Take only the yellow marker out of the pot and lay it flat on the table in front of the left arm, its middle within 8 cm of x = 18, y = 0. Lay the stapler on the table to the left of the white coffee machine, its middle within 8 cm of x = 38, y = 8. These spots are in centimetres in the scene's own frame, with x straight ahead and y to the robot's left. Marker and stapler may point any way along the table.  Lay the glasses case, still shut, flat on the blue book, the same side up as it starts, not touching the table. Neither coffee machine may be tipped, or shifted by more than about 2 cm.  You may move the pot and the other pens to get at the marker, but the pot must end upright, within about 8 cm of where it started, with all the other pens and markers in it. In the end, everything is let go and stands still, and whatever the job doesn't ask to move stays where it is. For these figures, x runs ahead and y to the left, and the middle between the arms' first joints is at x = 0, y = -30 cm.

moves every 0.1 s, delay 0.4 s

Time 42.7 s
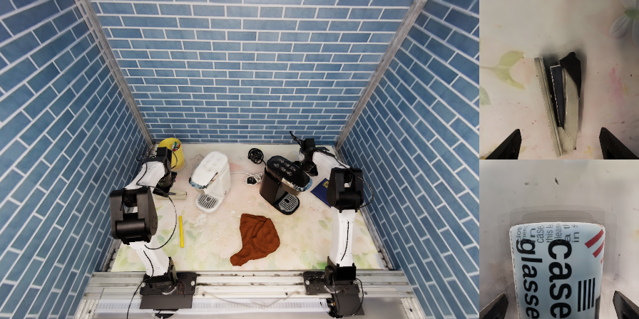C551 R588721405501597524600500496092 L419704366477596517516487598073

R501499501501499500486
R501499500500500500486
R501499500500500499486
R501499500500500499493
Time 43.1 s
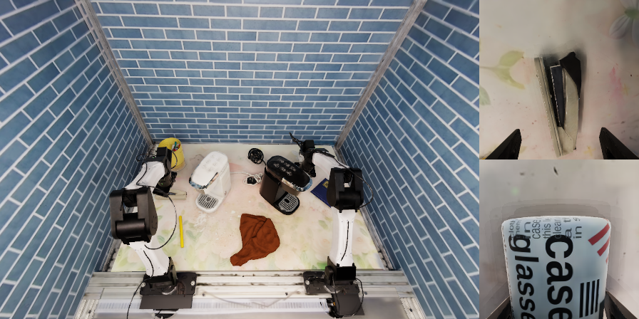C551 R588723404501597524600500496073 L419704366477596517516487598073

R501499500500500499493
R501499500500500499493
hold
hold
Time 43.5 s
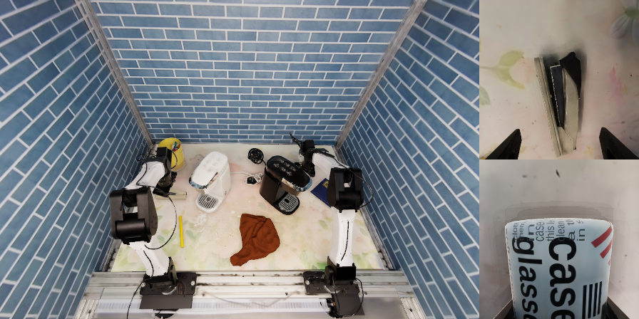C551 R588723404500597524600500496066 L419704366477596517516487598073

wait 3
R502484498
R502469497500499500490
R510460489500493500490
R517452483502488501490
R532454471503483502490
R547460460503481503490
R555474454502480503490
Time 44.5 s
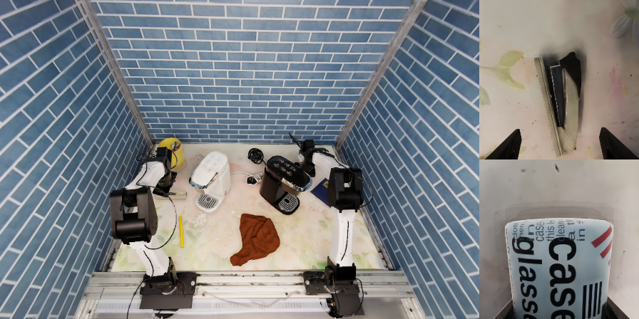C551 R588722403501598522600499498066 L419704366477596517516487598073

R554484454502478503490
R549491456503476503490
R546492460505474504490
R536493470507475504490
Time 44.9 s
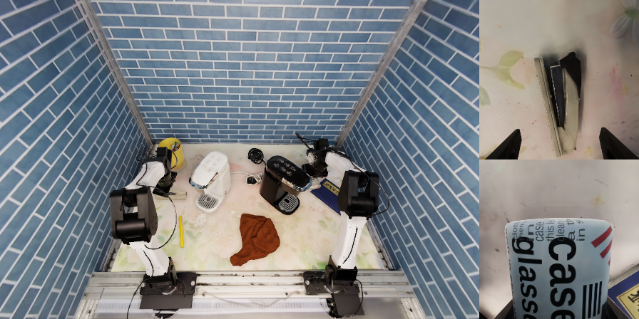C551 R600712393500598521599498511066 L419704366477596517516487598073

R528494480507475503490
R511502492507480503490
R499509500507485503490
R492512503506491504490
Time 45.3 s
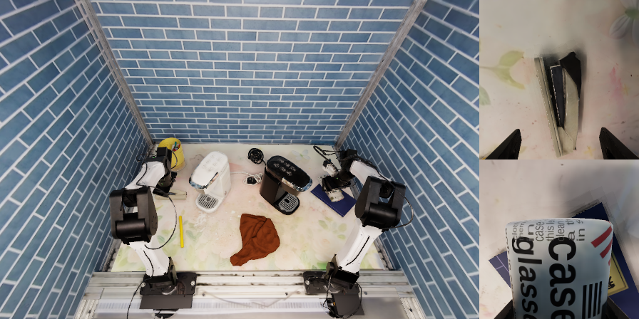C551 R621713376495599516596500529066 L419704366477596517516487598073

R493512504505495504490
R494509507505498504490
R494509506504499505490
R494508504503500505490
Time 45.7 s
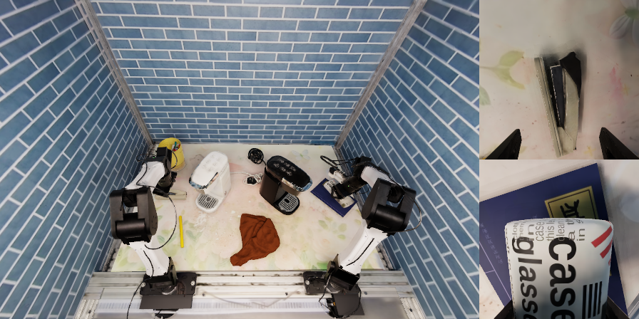C551 R628716371492598517590500544066 L419704366477596517516487598073

R493505503502500505490
R493502503502500505490
R493502502502500505490
R494502502502500505490
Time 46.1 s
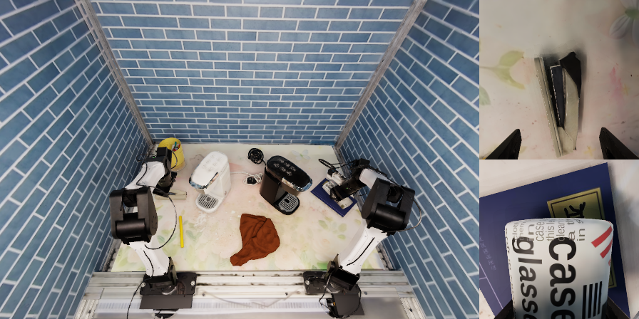C551 R628720372492598519588498547066 L419704366477596517516487598073

R494502502502500505490
R494502502502500505490
R495501501501500504490
R496501500
hold
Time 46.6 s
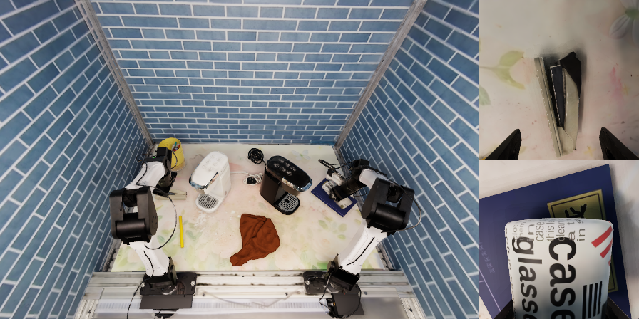C551 R627720373491597520588498547066 L419704366477596517516487598073

hold
hold
hold
hold
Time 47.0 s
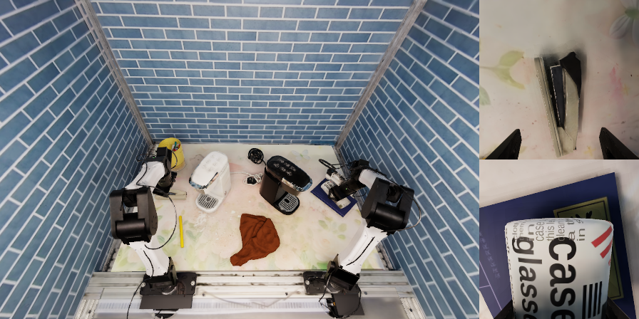C551 R626720373489597521588500548066 L419704366477596517516487598073

R499500499500500501523
R499500499500500501523
R500501499499500500515
R503501499
R503500498
R503500499
R504486498
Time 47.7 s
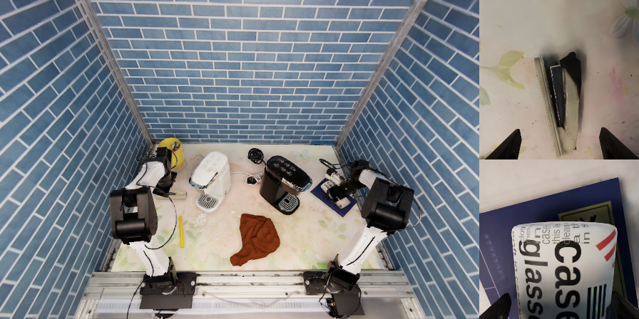C551 R625720373486597522588502548087 L419704366477596517516487598073

R505473497
R506459496
R508446497502501497500
R508446496502501497500
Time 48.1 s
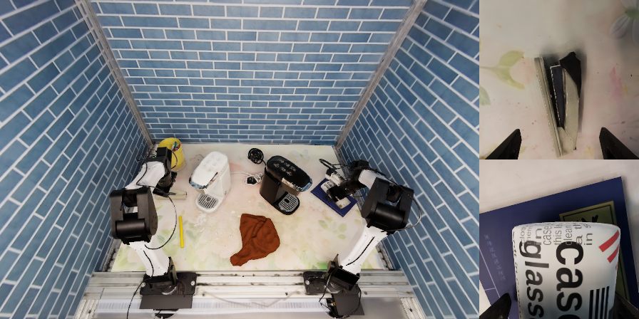C551 R625720373486597521588502548087 L419704366477596517516487598073

R506452495502500497500
R504467493
R502477492
R503482494
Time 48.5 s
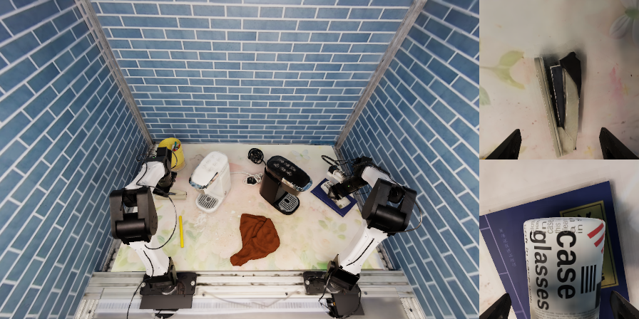C551 R626711373486597521588503547087 L419704366477596517516487598073

R504482498502500497500
R505482501503500497500
R505483501503500496500
R505483502504500496500
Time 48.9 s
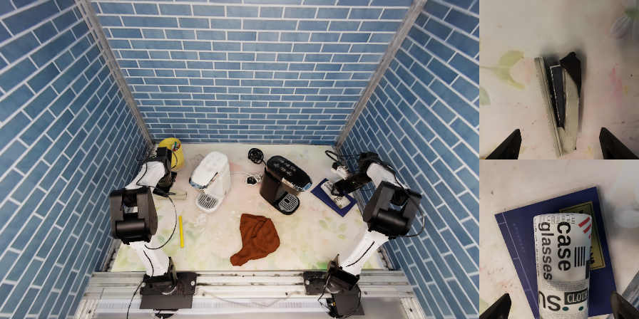C551 R626706371485597519588505547087 L419704366477596517516487598073

R505483502504500496500
R505485502503500497500
R504490502
R502497500
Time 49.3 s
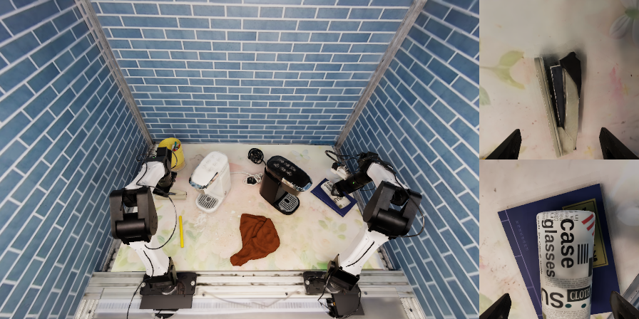C551 R626706371485597519588505547087 L419704366477596517516487598073

R500502498
R499502498
R499502499
R499502499
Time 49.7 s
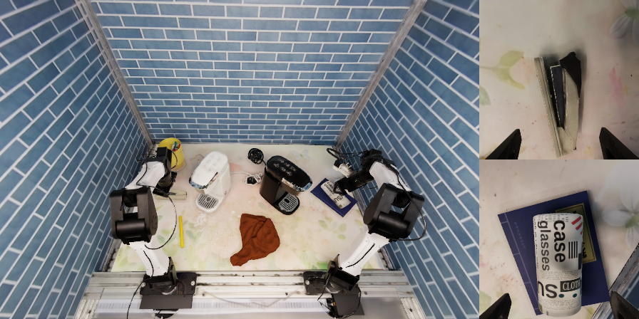C551 R627701372488597522588500547087 L419704366477596517516487598073

R499502499
R499502499
R499502499
R499502499
R499502500
R499502499
R499502499
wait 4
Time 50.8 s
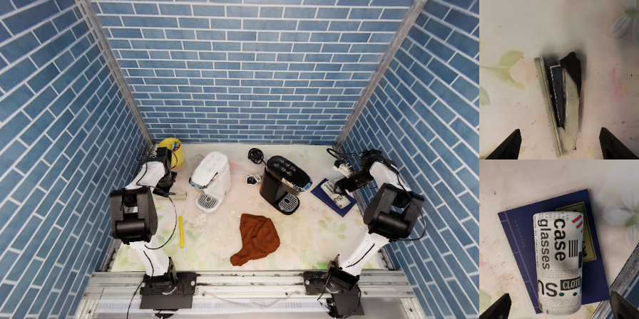C551 R627701371488597521588501547087 L419704366477596517516487598073

hold
hold
hold
hold
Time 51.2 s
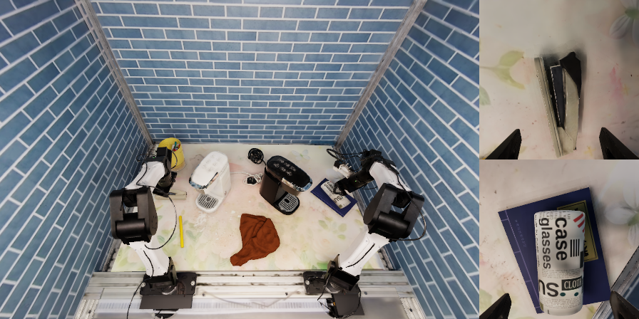C551 R627702371488597521588501547087 L419704366477596517516487598073

hold
hold
hold
hold
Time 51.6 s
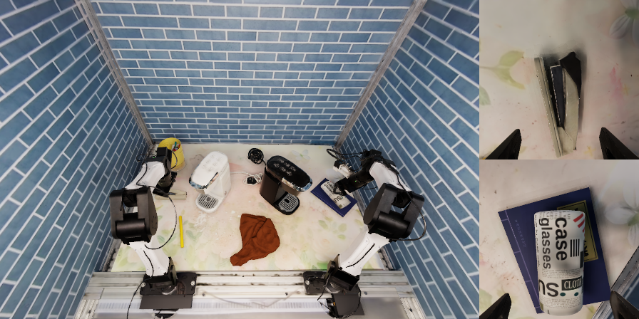C551 R627702371488597521588501547087 L419704366477596517516487598073

done
